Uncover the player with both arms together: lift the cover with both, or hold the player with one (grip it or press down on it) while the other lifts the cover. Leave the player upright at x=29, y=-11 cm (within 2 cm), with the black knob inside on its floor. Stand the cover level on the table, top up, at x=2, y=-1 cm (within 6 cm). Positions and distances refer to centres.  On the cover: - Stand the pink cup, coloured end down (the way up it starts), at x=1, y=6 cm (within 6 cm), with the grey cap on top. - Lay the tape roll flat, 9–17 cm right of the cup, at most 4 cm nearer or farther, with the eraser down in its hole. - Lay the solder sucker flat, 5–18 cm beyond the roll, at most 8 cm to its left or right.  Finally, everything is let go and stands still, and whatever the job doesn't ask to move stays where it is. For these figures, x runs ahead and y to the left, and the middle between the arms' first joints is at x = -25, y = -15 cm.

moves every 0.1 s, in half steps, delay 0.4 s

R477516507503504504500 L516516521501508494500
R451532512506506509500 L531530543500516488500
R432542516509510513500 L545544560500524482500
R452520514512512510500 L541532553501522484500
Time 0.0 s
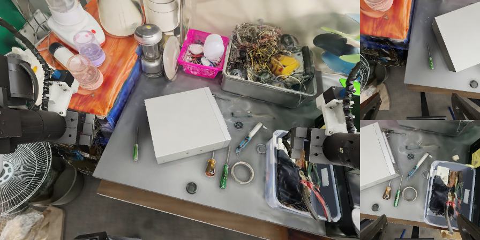C560 R572601290504586551600501491093 L437601302504587549599501490093

R457514519516518511500 L545528554505526483500
R454518523516520511500 L550524557506528480500
R438532525517518513500 L558534566506532476500
R453520521514516511500 L549530551504526481500
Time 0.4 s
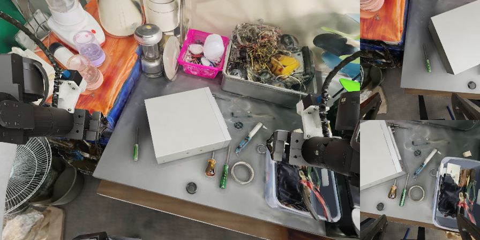C560 R563608291499587550600505492093 L439607307511588547599496485093

R458516525516520511500 L551530553504528481500
R452516528519520513500 L554526555506528480500
R438528527519520515500 L559532564506532476500
R455518521516518511500 L549526551504526481500
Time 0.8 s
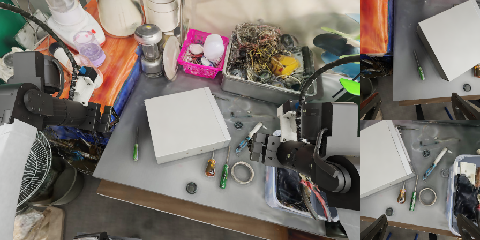C560 R554614293497585553599511488093 L445613316523586545596487475093

R458514527517520513500 L551522551506528480500
R455512529519520515500 L556518554508530478500
R440526528519520515500 L561524563508532476500
R456516523517518513500 L551514553508526480500
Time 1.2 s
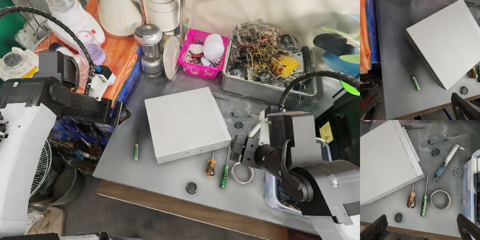C560 R544621295495583556597516484093 L450620324535584541591479465093

R454516527517520513500 L551510553510528478500
R451518532517522515500 L554506557511530475500
R439534530517520515500 L560514568511532473500
R454526525513518512500 L552514549508528478500
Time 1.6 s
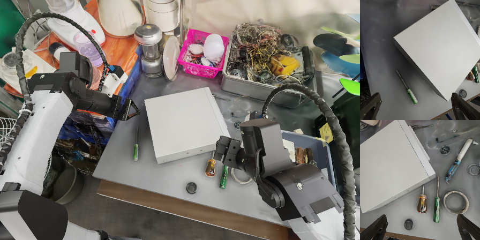C560 R535627297494580560595523480093 L456628332547581535585471456093

R457522529515520513500 L554516544506528478500
R449518532517520515500 L556510548508530476500
R441530530517518515500 L558514558507530474500
R452524526514516511500 L551518539502526477500
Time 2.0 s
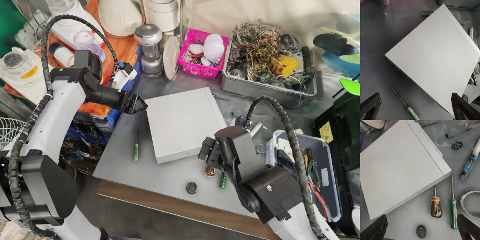C560 R526633299493577564593529476093 L462633341557576531576464446093

R462516526514518511500 L548516525498524478500
R468508525514516511500 L542506518500522480500
R470510522514514509500 L541500520502522481500
R475512517511512506500 L537504513498520482500
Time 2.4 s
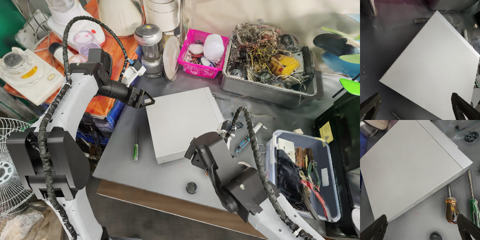C560 R517639301492574567589535472093 L468638351566570526567460437093

R478508514509512506500 L534504508497518484500
R484506513509510504500 L531504502495514487500
R488506511507510503500 L528502498495514487500
R490508510507508503500 L526500499497512486500
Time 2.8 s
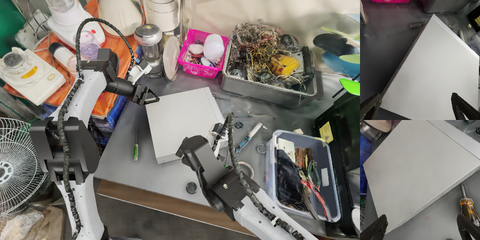C560 R511642304492570571586541470093 L472642357572566521559457431093

R489508508506508501500 L524500499497512486500
R489508508506506501500 L524502499495512487500
R493506505504506499500 L522500498496510489500
R497504505504506499500 L521498492496508491500
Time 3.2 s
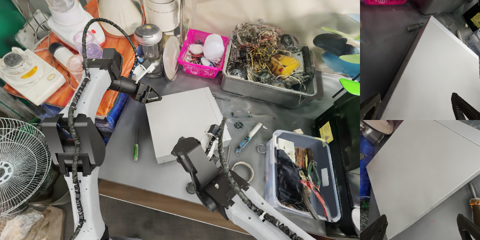C560 R508643305492568573584544468093 L474644360575563518554455429093

R501502504504506499500 L520496486494508491500
R503500504 L518494486496506491500
R503502504 L516494489496506491500
R504502501 L514496489496506493500
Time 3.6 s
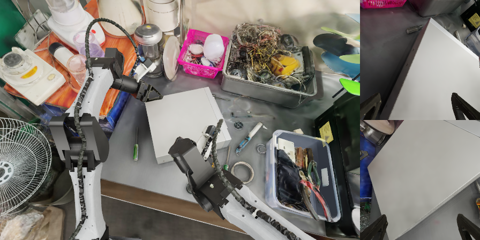C560 R506644306492567574583546468093 L475645362577561516551455427093

R504502501 L514496487495506493500
R504504501 L514496489496506493500
R504504501 L514496489496506493500
R504504501 L515496491496506493500
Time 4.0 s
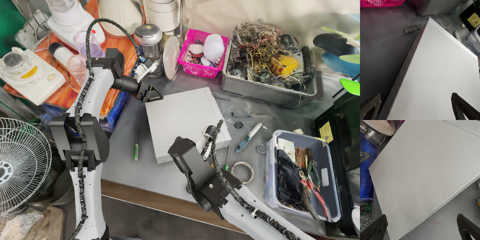C560 R506644306492566574582547467093 L476645362578561515551454427093

R504504501 L515496491496504493500
R504504501 L515496491496504493500
R502504500 L515496491496504493500
L514496489495504493500
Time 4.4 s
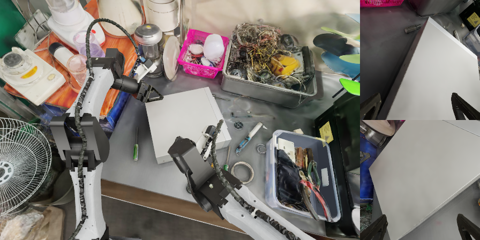C560 R506644306492566575582547467093 L476645361578561515550454427093

L514496489495504493500
L514496489495504493500
L515496491496504493500
L515496491496504493500
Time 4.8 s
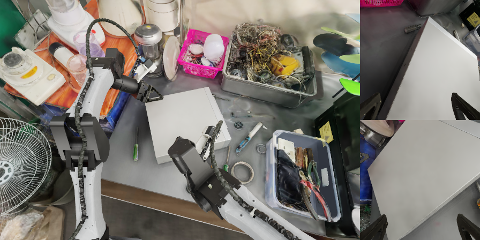C560 R506645306493566575582546467093 L476645361578561515550454427093

L513496491496504493500
L511498492496504493500
L511498492497504495500
L509498492497504495500
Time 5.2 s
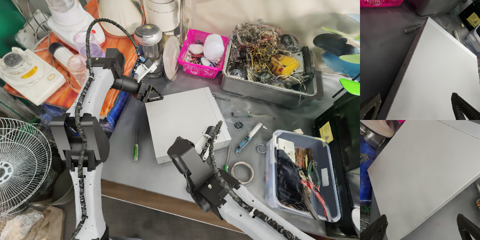C560 R506645306494566575582546466093 L476645361578561515550454427093

L509498492497504495500
L509498494497504495500
L509498494497504495500
L509498494497504495500
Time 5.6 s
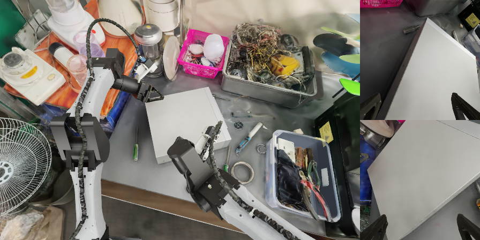C560 R506645306494566575582546466093 L477645361578560514549454427093

L509498494497504495500
L509498494497504495500
R500530502 L509526496491504498500
R501560506 L511556496487504498500
R501576506 L511574496484504499500
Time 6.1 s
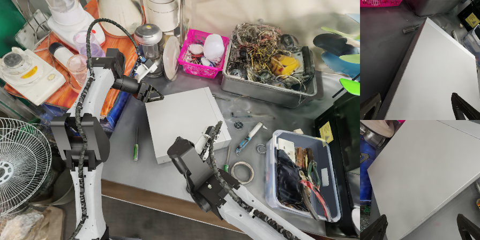C560 R506645306494566575582546466093 L477645361578560514549453427093

R495560517 L513570485482502500500
R488534531505500505500 L514560477484502501500
R479494551514500511500 L520536457479502498500
R479472557516498511500 L527512442475504497500
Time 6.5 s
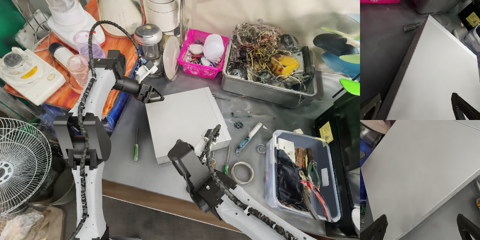C560 R507652306495567574583544466093 L477648361578561512549451428093

R499448559518490517500 L527490421469496500500
R516426560519480525500 L526482395460492502500
R514426548517478525500 L527482401460492502500
R503414556520468529500 L529480398456488503500
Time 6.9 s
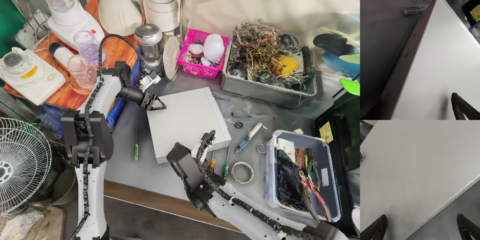C560 R505659308494566575582546466093 L478659359579562507548446431093

R488402565524458530500 L532480396456486503500
R488408572520452531500 L527480391454484505500
R483414577518448529500 L527480389454482505500
R468416578516442529500 L528480397458482504500
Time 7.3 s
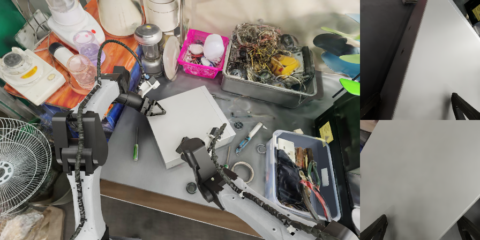C560 R512658312491567574581548466093 L478659352577564507553444436093

R458418578514440528500 L527480401462480503500
R446422576512436530500 L526478407464480503500
R437426572510436531500 L527478411464480503500
R426430570508434531500 L528478417465480501500
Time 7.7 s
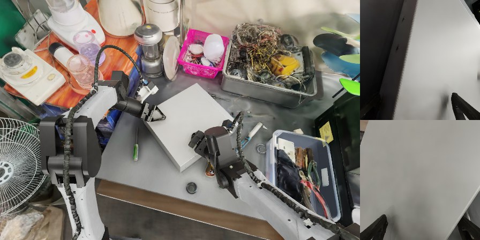C560 R521659318481572567581550469093 L477659344572569510562443445093

R421434565506434531500 L529478419467482500500
R410438563502436532500 L532476422469482498500
R403440558500436533500 L532476426471482496500
R392444552496438533500 L535474432471482496500
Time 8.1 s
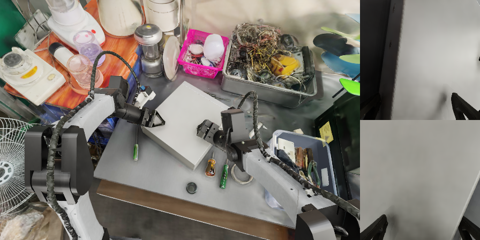C560 R525659326470577557582551475093 L475658337565575514572445458093

R383448546495438536500 L537472438472482493500
R373454539491440534500 L538470446474482493500
R364460535487442535500 L541468451478482490500
R376454514493452536500 L545470459481490485500
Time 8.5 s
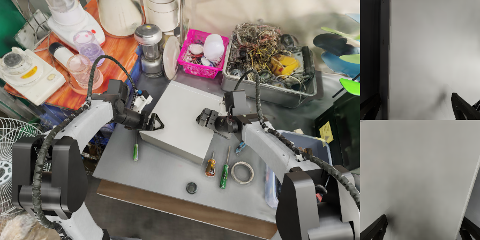C560 R525659336462582543585550482093 L473658332558580517580448471093

R388450492499462537500 L546472466486496482500
R427464470497474527500 L532480475489498488500
R457476468492484520500 L516486478493498495500
R461478467491486518500 L516488478493500495500
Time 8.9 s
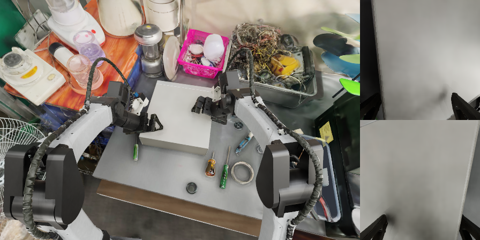C560 R521659347457585531587548490094 L472658329552584518586450486093

R487488466488492513500 L498492480494498501500
R516496466487496505500 L478496482493496505500
R515500460482494502500 L482502512492498512500
R509506451479492496500 L486506544489500516500
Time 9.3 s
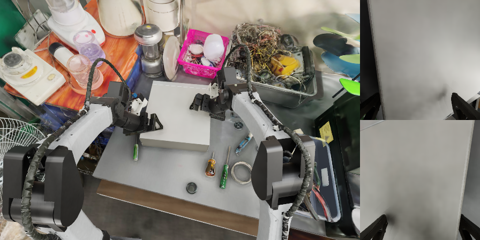C560 R520659349456585530588548493094 L472658329551584518586450491093

R504508446476492492500 L492508563491502518500
R506514446475492489500 L494516573490504520500
R510518445475492487500 L495522558486506521500
R508522445475490485500 L498518553486506521500
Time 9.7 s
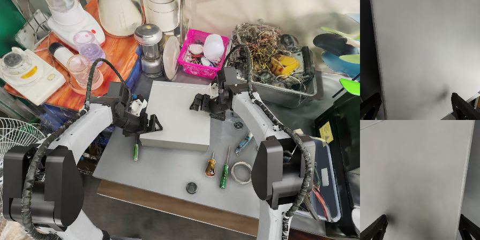C560 R520659349456585529588548493094 L471658329549586516587451493093

R506524448475492487500 L495518527487506517500
R503526453473492485500 L496522499485504517500
R498530458472492483500 L495524485484504522500
R486528462475492489500 L507522484489504516500
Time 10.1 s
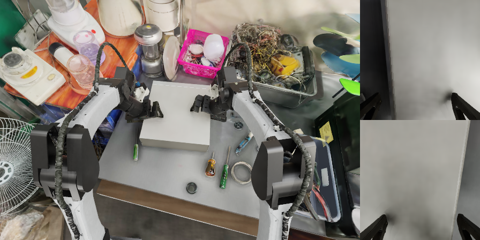C560 R520659346458587526589545492093 L471658343543589514590457493093

R477528464480494494500 L517522484492502510500
R475522466484494501500 L523518481492502502500
R475518468485494507500 L523514481491502498500
R471514469487494509500 L520512480491502498500
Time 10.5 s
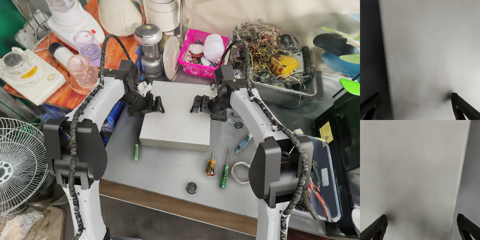C560 R520658345463590522592539492093 L472658347540591512592461492093

R469512469488492511500 L518508480493502495500
R466510470488492513500 L520506480493502493500
R469504469488492511500 L516500478493502495500
R475498468487494509500 L512494479491500496500
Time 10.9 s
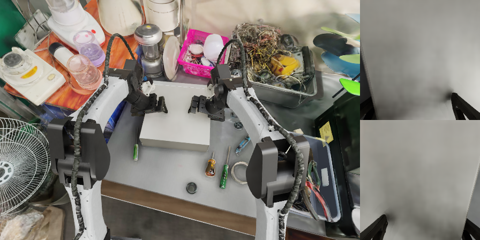C560 R519658345464591521592538493093 L474658347540591511592461490093

R475498468487494509500 L512494479491500496500
R473498469488494511500 L513494481493502495500
R474498471488494511500 L513494481493502495500
R474498471488494511500 L513494481493502495500
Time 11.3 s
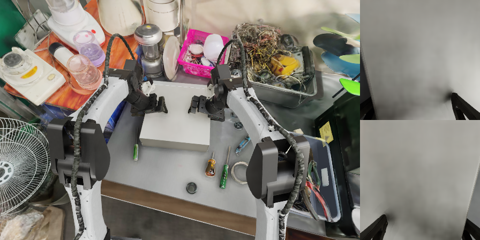C560 R519658345464591521592539493093 L474658347540591512592461490093

R474498471488494511500 L513494481493500495500
R474498471488494511500 L513494481493500495500
R474498471488494511500 L513494481493500497500
R476498470490494510500 L513494481493500497500
R474496471490494510500 L513494481493500495500
R474498471490494510500 L513494481493500495500
R474498471488494511500 L513494481493500497500
R474498471488494511500 L513494481493500497500
R476498470490494510500 L513494481493500495500
R474498471490494510500 L513494481493500495500
R474498471490494510500 L513494481493500497500
R474498471487494509500 L513494481493502497500
R476498470487494509500 L513494481493500495500
R474496471488494511500 L513494481493500495500
R474496471488494511500 L513494481493500497500
R476498470487494509500 L513494481493500497500
R476498470487494509500 L513494481493500495500
R474496471488494511500 L513494481493500495500
R476498470488494511500 L513494481493500497500
R476498470487494509500 L513494481493502497500
R474498471487494509500 L513494481493500495500
R480492480493494507500 L512490487497500496500
R483488487497496507500 L511486492499500496500
R484486491499496506500 L509484496501500496500
R487482496501496506500 L508482498504502497500
R490480500503498505500 L509480502505502497500
R493478504505498503500 L507478505507500496500
R493476507507498503500 L508476509507500496500
R496474509509498502500 L506474509507500496500
R496474509509498502500 L506474509507500496500
R496474509509498502500 L507474507507500496500
R496474509509498502500 L507474507507500496500
R496474509509498502500 L508474509507500496500
R496474509509498502500 L505474507507500496500
R496476509509498502500 L506474509507500496500
R496476509509500502500 L505474507507500496500
R496476509507500503500 L507474507507500496500
R495478507507498503500 L508474509507500496500
R495478507507498503500 L507474507507500496500
R495478507507498503500 L505474507507500496500
R495478507507498503500 L506474509507500496500
R495480507505498503500 L508474509507502496500
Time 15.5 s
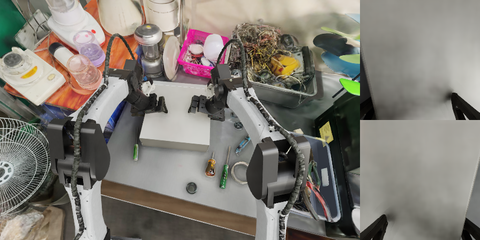C560 R519658345464591522592538493093 L474658347540591512592461490093

R495478507505498503500 L508474509507500496500
R495480507505500503500 L505474507507500496500
R495484503 L507474507507500496500
R494488501 L507474507507500496500
R494488501 L505474507507500496500
R494486501 L507476507507500496500
R494488501 L507476507507500496500
R494486501 L505474507507500496500
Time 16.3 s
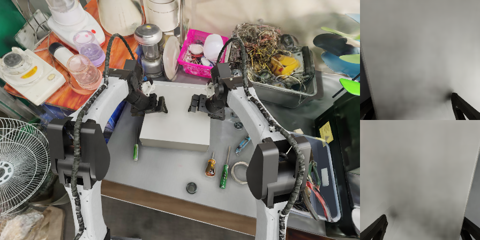C560 R519656346464591523592538494093 L474658347540591512592461490093

R494488501 L507474507507500496500
R494488501 L505474507507500496500
R495486503 L505474507507500496500
R494488501 L507474507507500496500
R494488501 L508474509507500496500
R494486501 L506474509507500496500
R494486501 L505474507507500496500
R494486501 L507474507507500496500
R494488501 L507476507507500496500
R494488501 L506474509507500496500
R494488501 L505474507507500496500
R494488501 L505474507507500496500
R494488501 L507474507507500496500
R494488501 L507474507507500496500
R491488504503498505500 L511478506507502495500
R484488503505496505500 L517480503505502493500
R480488504505496507500 L519482502505504493500
R480490504503496505500 L519482502505504493500
R482490503503496505500 L519482502505504493500
R482490503503496505500 L519482502505504493500
R483492505503496505500 L519482502505504493500
R482492503503496505500 L519482502505502493500
R482490503503496505500 L517482503505502493500
R482492503503496505500 L517482503505502493500
R482492503503496505500 L517482503505502493500
R482492503503496505500 L517482503505502493500
R482492503503496505500 L517482503505502493500
R483492505503496505500 L517484503505502493500
R483492505503496505500 L517484503505502493500
R483492505503496505500 L515484503505502493500
R483492505503496505500 L515484503505502493500
R483492505503496505500 L517484503505504493500
R483494505503496505500 L517484503505504493500
R482494503503496505500 L517484503505502493500
R482496503503496505500 L517484503505502493500
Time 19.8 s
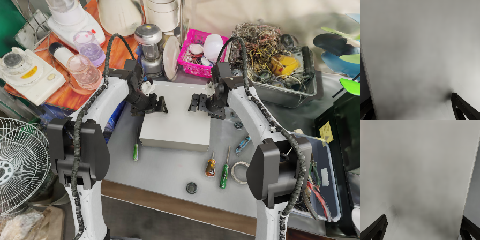C560 R519656346464590524592538494093 L474658347540591512592461490093

R482496503503496505500 L515484503505502493500
R482496503503496505500 L517484503505504493500
R485496505503496505500 L515484503505502493500
R482496503503496505500 L517484503505502493500
R484496503503496505500 L517484503505502493500
R484496503503496505500 L515484503505502493500
R467490500503492516500 L537476489498506482500
R450482496501490524500 L556470475492508471500
R430470497504484532500 L576458471493512463500
R414460497507480537500 L591450468493516456500
R408456498508478539500 L597448466493516454500
R406434508516478542500 L598432479501518453500
R404410521525478542500 L600416488507518452500
R407408523527478542500 L598414491509518451500
R411408524526478540500 L597412493509518453500
R413408525526480540500 L595410497511518455500
R416408527528480537500 L592408500511516455500
R415414525526480538500 L592410500511516455500
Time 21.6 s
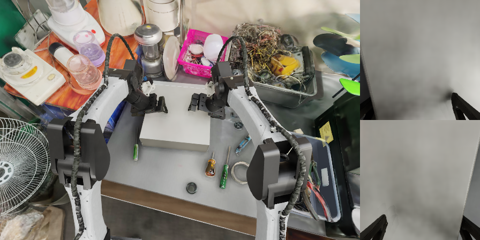C560 R519655346464590524592538494094 L475658347540591512592461490093

R413418523525478536500 L591414498512516457500
R412420521525478536500 L591416498512518457500
R412424519525478536500 L589418499512518457500
R412428519523478536500 L589418499512518457500
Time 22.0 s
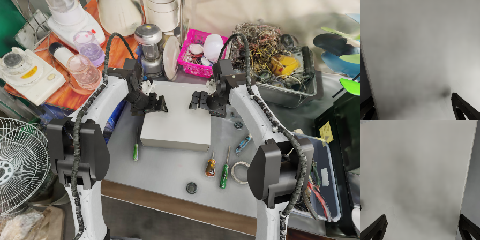C560 R519653347464590525592539494094 L475657347541591512591460490093

R412428519523478536500 L589420499512516457500
R412428519523478536500 L589420499512516457500
R412428519523478536500 L589420499512518457500
R405426513522476538500 L597416495511518453500
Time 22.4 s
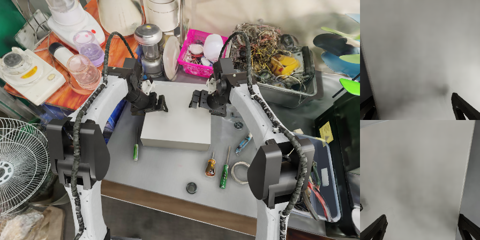C560 R519652347464589526592539494094 L475656347541590512591460490093

R398426508521474543500 L602414492511520451500
R395424504519474545500 L606412489508520449500
R390424501519472545500 L608412489508522447500
R393418505519474545500 L606408491510520447500
R396414508521474545500 L603408494510520449500
R398410512523474544500 L601406496513520451500
R399408514523474542500 L601406496513520451500
R398410512523474542500 L601408496513520451500
R398416512523474542500 L601410496513520451500
R398424510523474542500 L601412496513520451500
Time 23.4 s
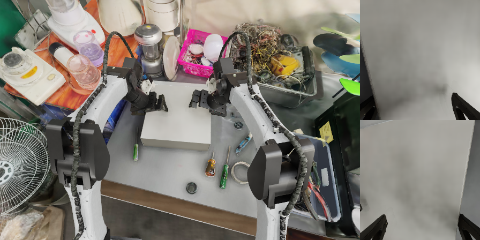C560 R519651347464589526592539494094 L475656347542590512591459490093

R398426510522474540500 L601412496513520451500
R398426510522474540500 L601412496513520453500
R398426510522474540500 L601412496513520453500
R398426510522474540500 L601412496513520453500
